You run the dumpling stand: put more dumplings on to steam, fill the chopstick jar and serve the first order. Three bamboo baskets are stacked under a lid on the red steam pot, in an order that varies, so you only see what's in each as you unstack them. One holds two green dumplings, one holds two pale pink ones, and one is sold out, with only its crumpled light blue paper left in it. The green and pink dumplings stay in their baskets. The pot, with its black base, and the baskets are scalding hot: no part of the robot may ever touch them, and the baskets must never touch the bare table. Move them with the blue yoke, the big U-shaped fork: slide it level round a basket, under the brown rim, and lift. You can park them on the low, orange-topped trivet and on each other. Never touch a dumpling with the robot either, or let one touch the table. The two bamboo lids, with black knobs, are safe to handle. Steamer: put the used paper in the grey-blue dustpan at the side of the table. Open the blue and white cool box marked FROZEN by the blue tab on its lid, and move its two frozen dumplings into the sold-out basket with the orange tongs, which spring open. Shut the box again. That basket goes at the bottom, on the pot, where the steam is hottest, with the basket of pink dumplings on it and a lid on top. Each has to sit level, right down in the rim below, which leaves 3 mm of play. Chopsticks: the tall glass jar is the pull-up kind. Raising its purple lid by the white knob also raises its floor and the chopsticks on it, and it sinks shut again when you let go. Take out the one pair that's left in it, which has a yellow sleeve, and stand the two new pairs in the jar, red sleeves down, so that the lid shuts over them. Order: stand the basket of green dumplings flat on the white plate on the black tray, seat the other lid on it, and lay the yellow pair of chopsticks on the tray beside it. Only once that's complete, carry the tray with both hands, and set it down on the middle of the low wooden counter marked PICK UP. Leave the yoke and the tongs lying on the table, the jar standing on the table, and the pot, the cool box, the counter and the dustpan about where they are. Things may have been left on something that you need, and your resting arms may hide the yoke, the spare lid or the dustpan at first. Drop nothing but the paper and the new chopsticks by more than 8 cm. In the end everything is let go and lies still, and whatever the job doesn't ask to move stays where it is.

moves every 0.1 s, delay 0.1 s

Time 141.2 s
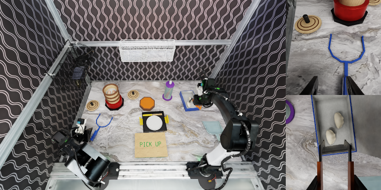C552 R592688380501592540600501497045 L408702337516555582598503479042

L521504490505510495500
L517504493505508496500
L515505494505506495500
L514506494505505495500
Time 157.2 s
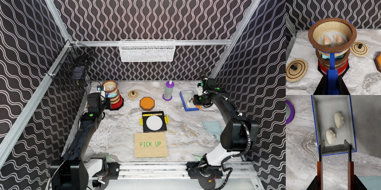C552 R592688380501592540600501497045 L438667375500548588600501499016

L531486501500510500490
L539488500500512500490
L535496499498511500490
L537508499497513500490
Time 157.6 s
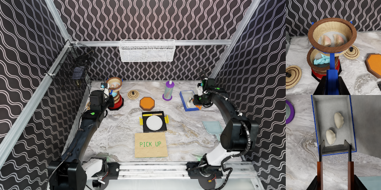C552 R592688380501592540600501497045 L447661375508545589599502490016

L538516499496514501490
L538520500496514501490
L540527501497515501490
L539531501498514500490
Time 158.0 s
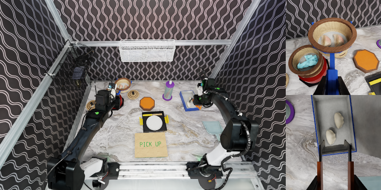C552 R592688380501592540600501497045 L459662375520546586597502477016

L535533502499513500490
L535540500498513500490
L534543501498513500490
L532540500499512500490
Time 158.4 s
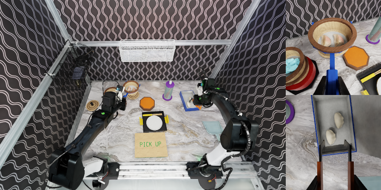C552 R592688380501592540600501497045 L469669375530547583594502465016

L533540500499512500490
L533540500500512500490
L531537501500511499490
L529536500500511499490
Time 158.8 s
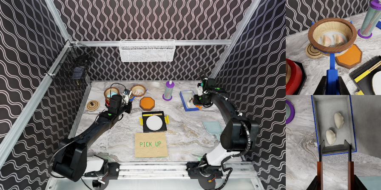C552 R592688380501592540600501497045 L478679376539548579589502455016

L525532499500509499490
L523528499501508499490
L520526497500507500490
L515524497500506500490
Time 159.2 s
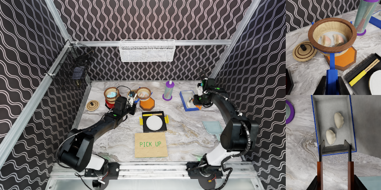C552 R592688380501592540600501497045 L486686377545548576586502448016

L510524496499505500490
L507525495499504500490
L506526494498504500490
L506526494497504501490
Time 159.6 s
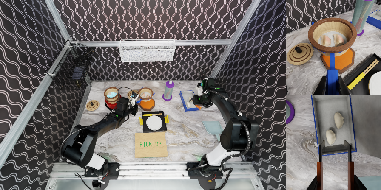C552 R592688380501592540600501497045 L488688378547546575584502446016

L506526494497504501490
L506525493498504500490
L505523493498503500490
L504521492497503500490
